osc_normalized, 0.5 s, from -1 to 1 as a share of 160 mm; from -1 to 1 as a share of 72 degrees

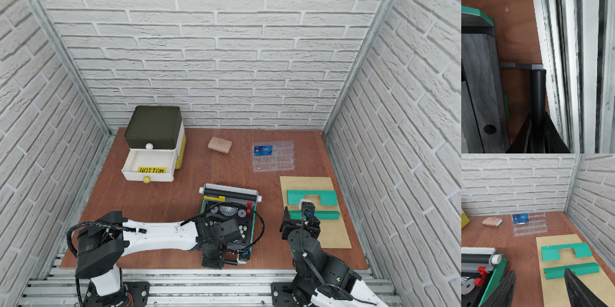R 200 -280 205, 96 -10 -27, -11 -99 0, 60. L 95 -30 38, -7 -19 -98, -99 16 4, 16. Camera -124 -56 905, 63 -1 -78, 0 -100 1

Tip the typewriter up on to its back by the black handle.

[0.000, 0.000, 0.000, 0.000, 0.000, 0.000, -0.30, -0.011, -0.002, 0.001, 0.000, -0.003, -0.003, 1.00]
